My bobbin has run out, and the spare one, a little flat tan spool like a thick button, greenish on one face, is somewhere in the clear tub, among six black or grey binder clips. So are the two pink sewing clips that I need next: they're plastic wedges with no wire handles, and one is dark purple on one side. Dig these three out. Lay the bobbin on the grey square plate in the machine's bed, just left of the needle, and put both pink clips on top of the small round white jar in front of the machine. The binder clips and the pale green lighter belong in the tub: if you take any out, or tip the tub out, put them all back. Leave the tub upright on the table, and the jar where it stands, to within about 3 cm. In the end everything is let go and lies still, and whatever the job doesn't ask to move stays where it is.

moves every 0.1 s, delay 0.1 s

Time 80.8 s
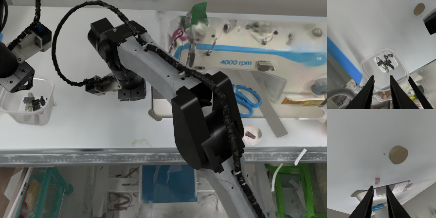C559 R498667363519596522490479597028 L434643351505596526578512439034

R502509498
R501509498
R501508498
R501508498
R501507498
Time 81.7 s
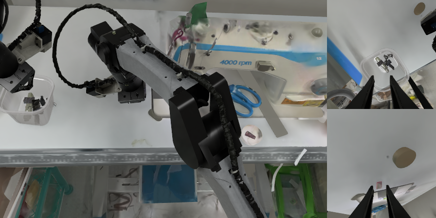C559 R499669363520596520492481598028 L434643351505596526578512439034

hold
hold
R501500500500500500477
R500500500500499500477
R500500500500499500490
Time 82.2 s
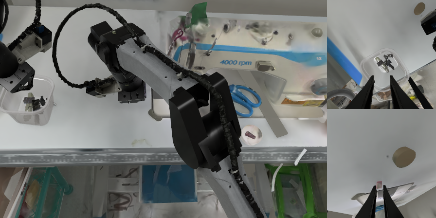C559 R499669363520596520492481598009 L434643351505596526578512439034

hold
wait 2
R497473503506500504500
R494446507511500508500
R495433506513501510500
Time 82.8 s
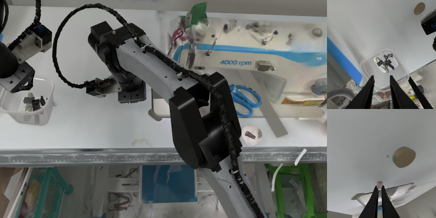C559 R499668362520596521492481598009 L434643351505596526578512439034

R494424506515502511500
R504441490510504508500
R513465474504507503500
R521485462498509500500 L521499510502493498500
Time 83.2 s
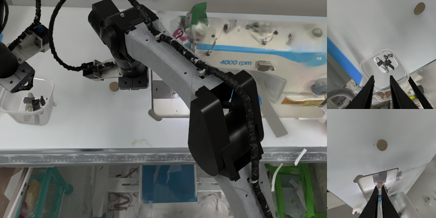C559 R501651360514595529496471596009 L434643351505596526578512439034

R521491460497509499500 L543498520504486496500
R523487459498510500500 L566500529506481494510
R525482459500510500500 L576502533506478492510
R527478463503511502500 L570511531502480492506
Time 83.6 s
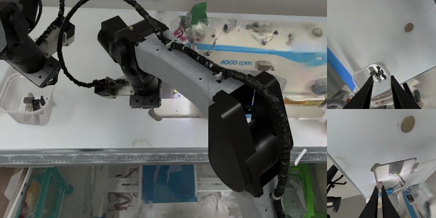C559 R510652345521596519503480598009 L454644358507595530583511446043

R529478467505512504500 L562518529498482492500
R537480469505513504500 L551528523494485493500
R545482471505513504500 L544534516492487495500
R563488479503515502500 L528536504490490497500
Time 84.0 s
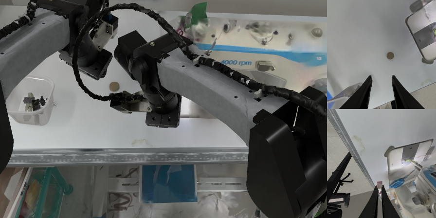C559 R521648332522596517513480597009 L476651368511595529589503455043

R578494486502516500500 L517534497490492499500
R588501504501515499500 L507523493492494501500
R590506516499512499500 L502513495495496501500
R585505527501510499500 L499505496497497501500
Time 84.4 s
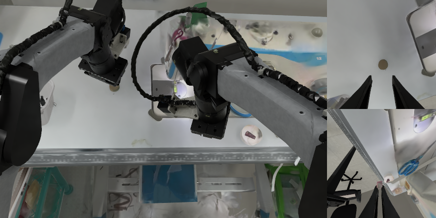C559 R550648330526596510534482592009 L481661368510597522591500459043

R579505530503508500500 L498502497498498500500
R554510520502503499500 L498502497
R533513513501500499500 L497502497
R513510508 L497502497
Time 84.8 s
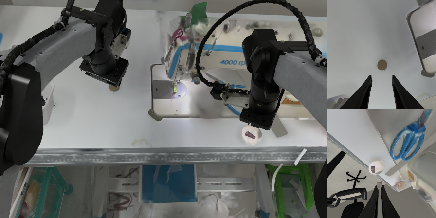C559 R573651336528596507545481587009 L481660368510597522591500459043

R508508504500498500500 L497502497
R505506501 L498502498
R504505501 L498502498
R501503500 L499502499
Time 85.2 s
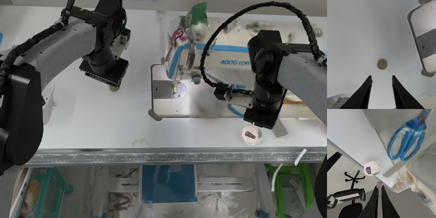C559 R574652337528596507543481588009 L481661367510597521592500460043

R501503500 L499501499
R501502500
R501502500
R501502499
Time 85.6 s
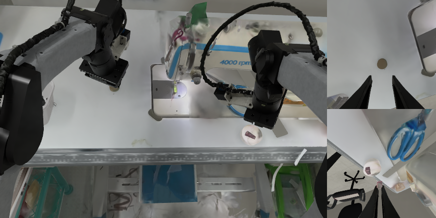C559 R574652337528596508543480588009 L480661367509597520592499460043

R500502499
R500502499
hold
hold
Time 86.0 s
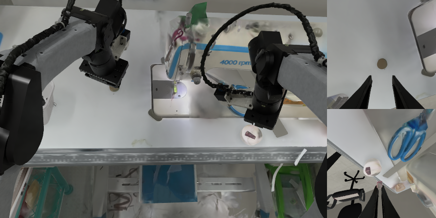C559 R574653337527596508543481588009 L480661367509597520592499460043

hold
R497507502 L503511508
R495513504 L506521516
R494518504 L505526513498500501500
R495519504 L502525505497500502500
R495516504 L500513500
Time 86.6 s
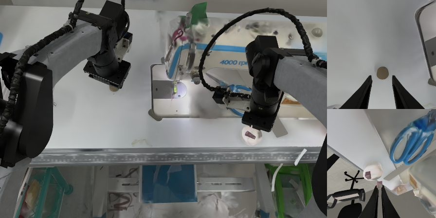C559 R574657337527596506543482589009 L481668370509598518592499460043

R495514505 L500503501
R495509505503501500500 L500498502
R496506504503501500500 L500498502
R496502504 L500498502
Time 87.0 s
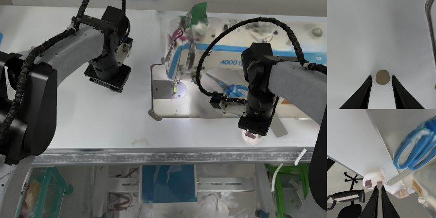C559 R574662337527596506542482589009 L481671369508598516592499461043

R497501503 L500498502
R497500503 L500498502
R497500502 L500498502
R497500501 L500499501
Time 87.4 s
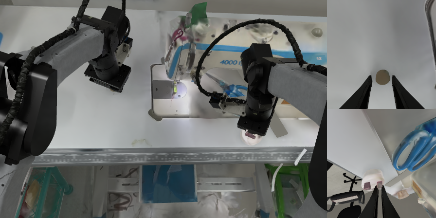C559 R574662338527596507542481589009 L481671369508598516592499461043

R497500500 L500498501
R497500500 L500499500
hold
L499499498
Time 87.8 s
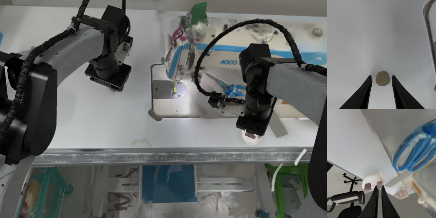C559 R573662338527596508543481588009 L482670370508598518592499461043

L499499498
L499499498
hold
hold
R500499500500500500508 L499499499499500500474
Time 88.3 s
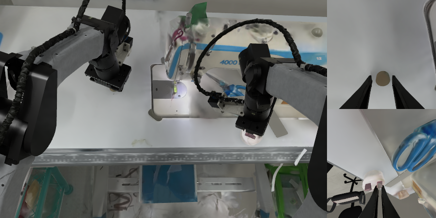C559 R573662338527596508543481588009 L482671370508598518592499461043

R500499500500500500508 L500499499499500500474
R500499500500500500506 L500499499499500500485
L500499499499500500491
L500499499499500500491
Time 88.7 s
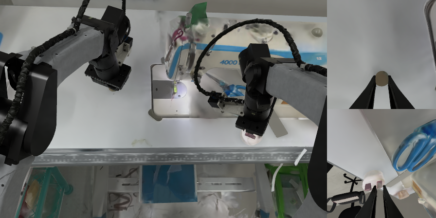C559 R573662338527596508543481588015 L481671370508598518592500461027

L500499499499500500491
R500482503506500500500 L502470505506500497490
R500464506512500500500 L505442511513500495490
R500446504519503503500 L509427514518500492490
R501434502524507506500 L513420516522499490490
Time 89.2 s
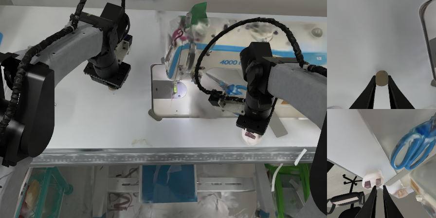C559 R573656339527595515544474586015 L482662371510597522592500461027

R504441482524520516516 L518437510521499486490
R507455464521531526516 L522459505519499483490
R509469456517534530517 L525475498517499481490
R504474460515532530509 L528476497518499479490
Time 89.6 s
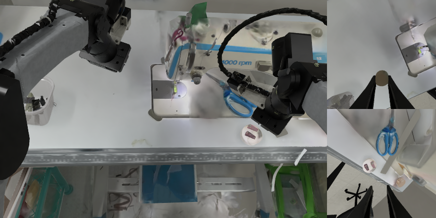C559 R576640330517593532568465565035 L485647369519591537593496463027

R497483478511520521505 L533467498521499475490
R494491491506511514500 L536457499525499472490
R494497499503505508500 L540457498528499469490
R497499501502503505500 L543461495529498467490
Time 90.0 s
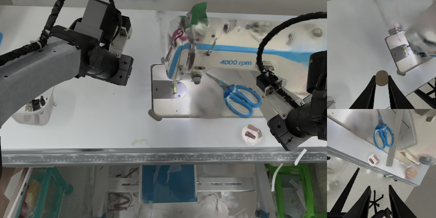C559 R576636324508592537583473549039 L491644362535580549592483464027

R498499501502501503500 L547478499527498468490
R499498501 L549490504526498469490
R499498502 L545500518522499476490
R501497502 L539508527519499481490
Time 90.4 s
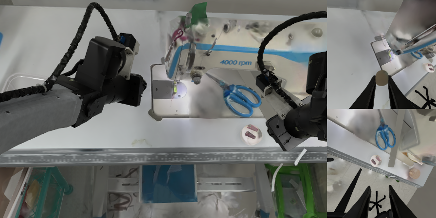C559 R575636324506593537584475549039 L503648356550561561586468461027

R501497502 L531515534513499488490
R501497502 L524519533510499493490
R501497502 L522513532509500494490
R501497502 L521508531510500495490
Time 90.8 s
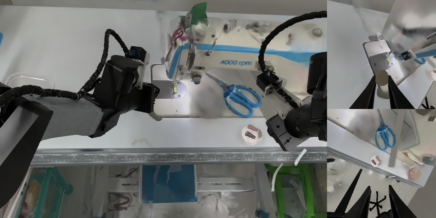C559 R575636324506592538584475548039 L510660363553557563585464461027

R501498501 L516510523507500496490
L512515517505500497490
L508512512504500498490
L507507510505500498490
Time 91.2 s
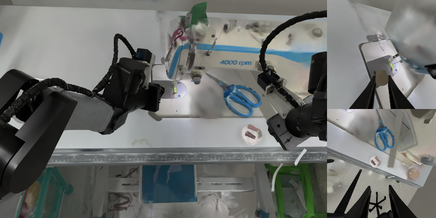C559 R575636324506592539584474548039 L513667366553557562585464461027

L507498510506500497490
L506495510506500497490
L506495509506500497490
L506495509506500498490
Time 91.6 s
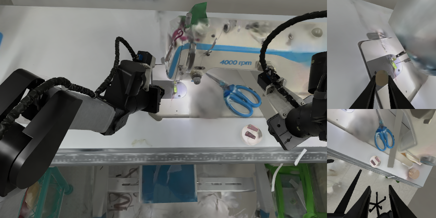C559 R575636324506592539584474548039 L513668367553557563585464461027

L506495508506500498490
L505495508506500498490
L504495507505500498490
L503495506504500498490
L502496504
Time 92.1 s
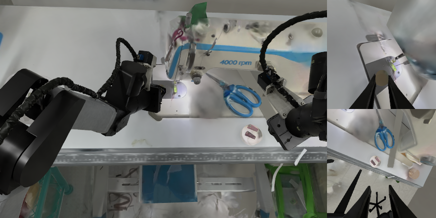C559 R575636324506592539584474548039 L514668368554554564584464460027

L501496503
L500498501
hold
hold
